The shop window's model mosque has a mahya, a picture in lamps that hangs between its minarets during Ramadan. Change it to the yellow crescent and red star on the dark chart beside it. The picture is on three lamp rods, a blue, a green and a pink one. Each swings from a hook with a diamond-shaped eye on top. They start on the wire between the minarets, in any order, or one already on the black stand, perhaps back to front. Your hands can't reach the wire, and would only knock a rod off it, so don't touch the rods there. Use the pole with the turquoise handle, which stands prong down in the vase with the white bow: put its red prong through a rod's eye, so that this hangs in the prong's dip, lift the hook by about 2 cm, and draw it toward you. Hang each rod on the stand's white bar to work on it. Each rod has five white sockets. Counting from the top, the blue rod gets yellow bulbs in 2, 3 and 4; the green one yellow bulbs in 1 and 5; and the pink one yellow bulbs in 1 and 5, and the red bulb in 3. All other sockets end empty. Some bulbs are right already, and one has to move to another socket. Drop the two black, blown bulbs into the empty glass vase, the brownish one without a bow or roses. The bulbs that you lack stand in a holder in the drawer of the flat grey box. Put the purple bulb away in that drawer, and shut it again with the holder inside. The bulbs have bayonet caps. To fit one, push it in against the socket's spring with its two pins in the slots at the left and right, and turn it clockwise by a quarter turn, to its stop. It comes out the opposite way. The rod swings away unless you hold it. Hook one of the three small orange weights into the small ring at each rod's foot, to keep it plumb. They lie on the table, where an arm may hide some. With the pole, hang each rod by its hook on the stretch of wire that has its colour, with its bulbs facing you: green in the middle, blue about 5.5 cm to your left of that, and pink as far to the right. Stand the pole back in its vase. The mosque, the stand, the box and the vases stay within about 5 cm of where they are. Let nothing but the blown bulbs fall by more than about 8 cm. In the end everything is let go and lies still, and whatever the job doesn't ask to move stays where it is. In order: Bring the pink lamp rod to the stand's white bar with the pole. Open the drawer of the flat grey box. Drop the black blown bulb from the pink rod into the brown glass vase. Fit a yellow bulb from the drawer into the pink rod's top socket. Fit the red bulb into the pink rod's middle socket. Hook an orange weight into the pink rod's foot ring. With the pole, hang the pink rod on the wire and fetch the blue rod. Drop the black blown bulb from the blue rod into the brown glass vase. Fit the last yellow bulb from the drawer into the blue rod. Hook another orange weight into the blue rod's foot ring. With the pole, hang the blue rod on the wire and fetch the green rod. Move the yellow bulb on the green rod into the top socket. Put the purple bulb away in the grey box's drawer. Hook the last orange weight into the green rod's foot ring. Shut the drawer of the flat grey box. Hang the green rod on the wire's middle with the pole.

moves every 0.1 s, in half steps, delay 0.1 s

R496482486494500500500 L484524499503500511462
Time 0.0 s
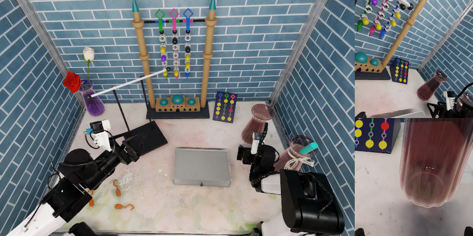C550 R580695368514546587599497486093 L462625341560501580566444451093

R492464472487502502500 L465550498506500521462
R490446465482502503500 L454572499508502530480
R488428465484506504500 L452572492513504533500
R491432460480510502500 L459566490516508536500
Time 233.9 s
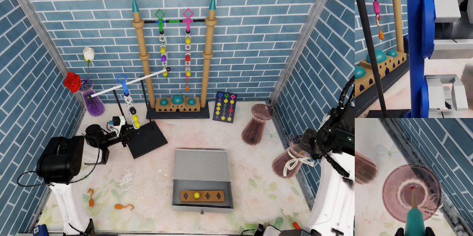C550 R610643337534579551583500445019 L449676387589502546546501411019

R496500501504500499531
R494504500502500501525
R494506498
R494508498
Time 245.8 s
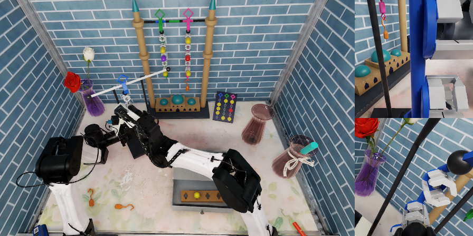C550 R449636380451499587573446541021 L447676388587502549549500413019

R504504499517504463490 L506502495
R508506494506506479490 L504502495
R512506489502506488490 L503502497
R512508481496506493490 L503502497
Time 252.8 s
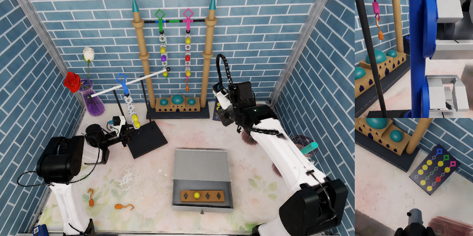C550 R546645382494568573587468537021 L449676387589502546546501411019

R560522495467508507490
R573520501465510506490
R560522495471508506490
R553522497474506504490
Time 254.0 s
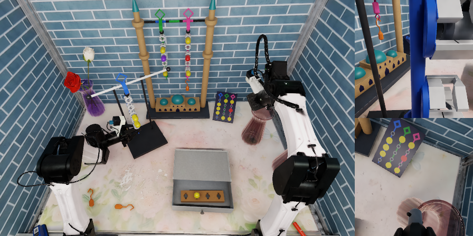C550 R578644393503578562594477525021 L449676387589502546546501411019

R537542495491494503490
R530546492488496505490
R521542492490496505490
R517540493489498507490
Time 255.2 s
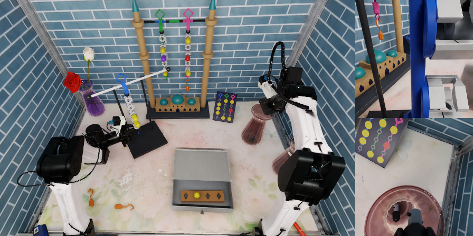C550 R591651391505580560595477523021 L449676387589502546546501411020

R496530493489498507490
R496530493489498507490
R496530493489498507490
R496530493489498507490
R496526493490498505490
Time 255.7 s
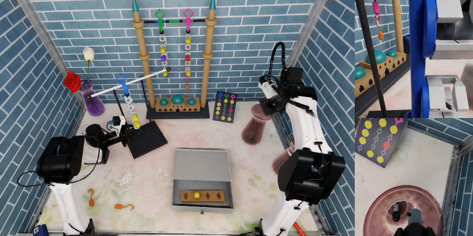C550 R591652391504580559595478523021 L449676387589502546546501411020

R496520493491498503490
R497512491493498502490
R498504493
R499498496
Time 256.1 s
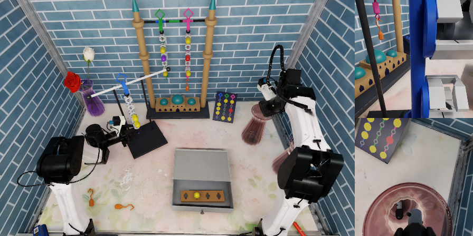C550 R590655391502583556595481525021 L449676387589502546546501411020

hold
R500496500
R501494502
R501494502
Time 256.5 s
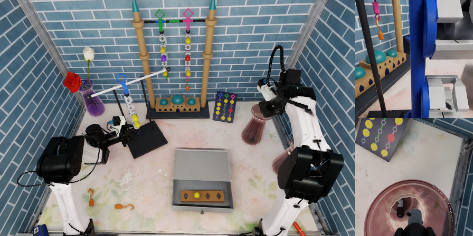C550 R590656390501583555595482526021 L449676387589502546546501411020

R501494502
R501494502
R501494502
R501494502
R501494502502500499530
R501496502502500499530
R501496502502500501520
hold
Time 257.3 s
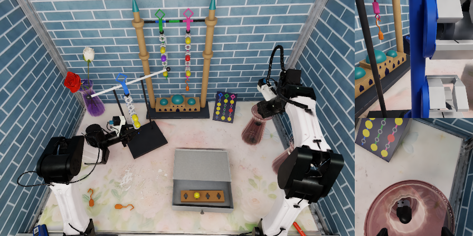C550 R590655390501583555595481526049 L449676387589502546546501411020

hold
hold
R478480497498510501500
R458460494493518504500
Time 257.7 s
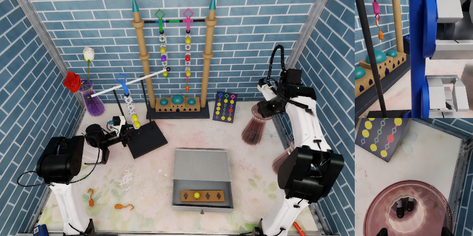C550 R590655390502583556595481525050 L449676387589502546546501411020

R440456484492528506492
R425470473491534510492
R431510446482538511495
R443520426482542511500
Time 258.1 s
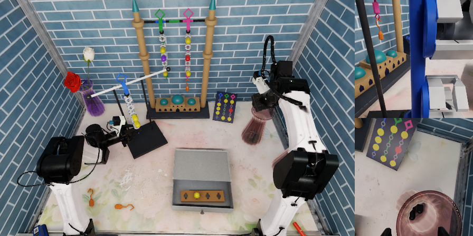C550 R580647391503583555597484517043 L449676387589502546546501411020

R451518414482544511500
R453514408486544510500
R452512412489542509500
R452518410487540509500
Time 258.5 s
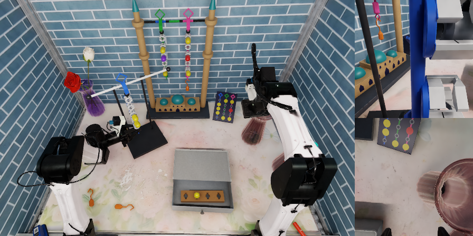C550 R570652381506588547600492502042 L449676387589502546546501411020

R468514432490534505500
R470516432488534505500
R466520427488536507500
R455526415486536506500
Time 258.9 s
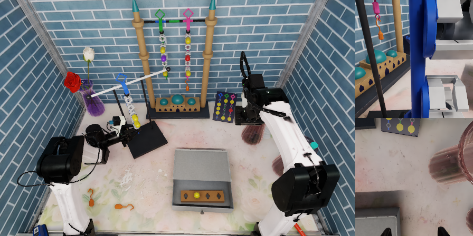C550 R562654372508591541599497489042 L449676387589502546546501411020

R468518427488530505500
R472514429489532503500
R470518426488536505500
R461526415486538504500
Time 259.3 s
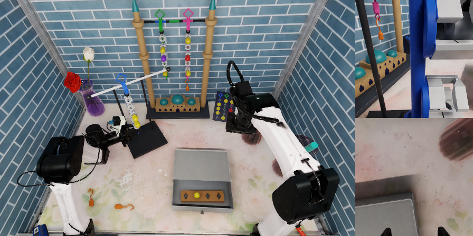C550 R554657364507593535597501477042 L449676387589502546546501411020

R470520428489530503500
R473518429489532503500
R474520427487534502500
R465526416484536504500
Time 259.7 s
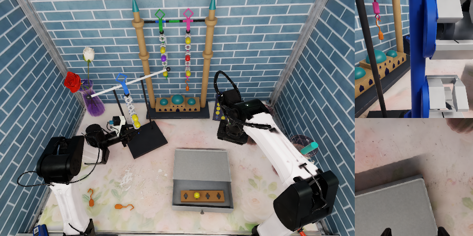C550 R545661355507596529594504465042 L449676387589502546546501411020

R473520429487528500500
R475520430487530502500
R472520427486534504500
R461526415484536505500
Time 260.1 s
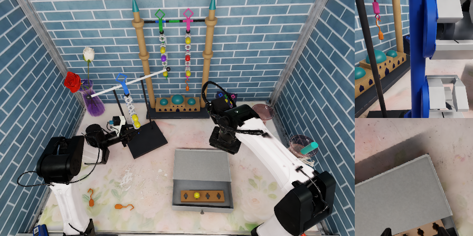C550 R538664348506597523588505453042 L449676387589502546546501411020

R470520428486528504500
R472522429486530504500
R470524426486532504500
R463528416484534505500
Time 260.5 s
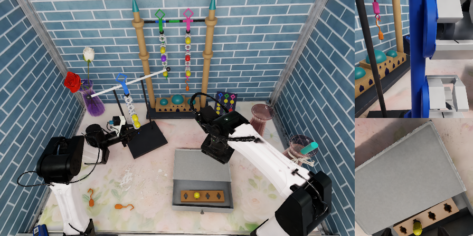C550 R530667340504598517582507443042 L449676387589502546546501411020

R473520429486526504500
R474520434486526504500
R468522434488526505500
R458528426486524504500
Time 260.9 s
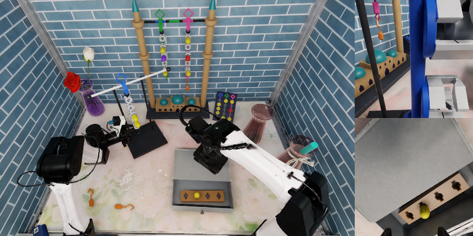C550 R522670331501599512575507434042 L449676387589502546546501411020

R451540427488520505500
R459546435490518505500
R473542450493514502500
R493542462494510498500
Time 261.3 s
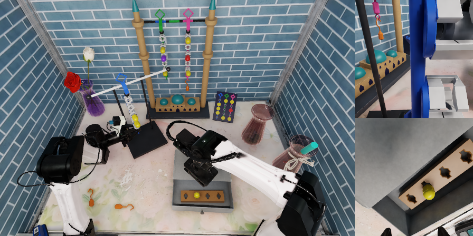C550 R512676322497600507570507429042 L449676387589502546546501411020

R506542473495508496500
R516546474494506492500
R518540474494504492500
R516532476496502493500
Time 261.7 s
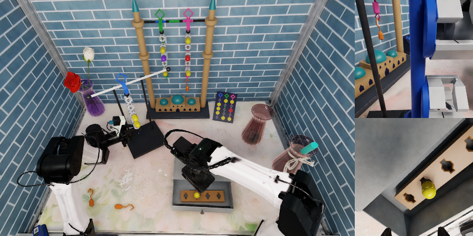C550 R510681319496600505567506426042 L449676387589502546546501411020

R520528477497500491500
R522526475495500490500
R524524476495500488500
R526524477493500488500
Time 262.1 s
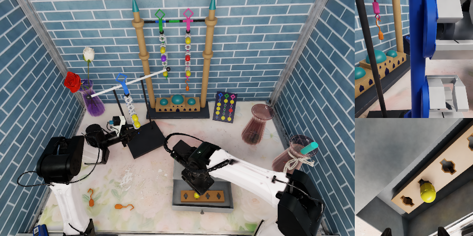C550 R510685319496600504567506426042 L449676387589502546546501411020

R528526475493500488500
R528524477493500488500
R528520477493500488500
R525514480495500488500
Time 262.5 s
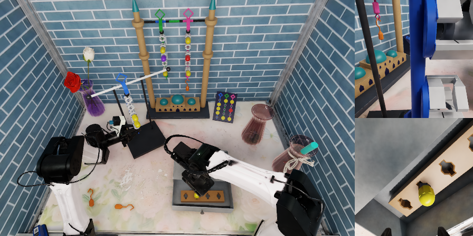C550 R511686318496600504567506426042 L449676387589502546546501411020

R525514480495500488500
R525514478495500488500
R525514478495500488500
R522510482495500488500
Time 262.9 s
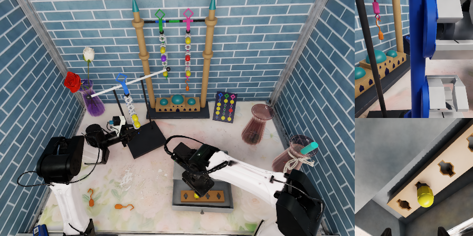C550 R511687317497600503567505426042 L449676387589502546546501411020

R518502489499500491500
R512500495500500494500
R509500499
R506498500
